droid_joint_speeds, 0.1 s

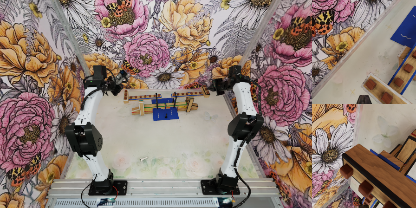R joints -10 126 134 -65 -33 69, 536 -309 236, 55 45 -70, -72 -18 -67, 0. L joints 3 107 111 -47 24 46, 507 258 286, 68 -39 -62, -67 -66 -33, 0. Camera -124 54 866, 64 -1 -77, -1 -100 1

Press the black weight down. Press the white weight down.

[0.00, 0.02, 0.03, -0.01, 0.00, -0.01, 1.00, 0.00, 0.06, -0.14, -0.28, 0.15, 0.03, 1.00]
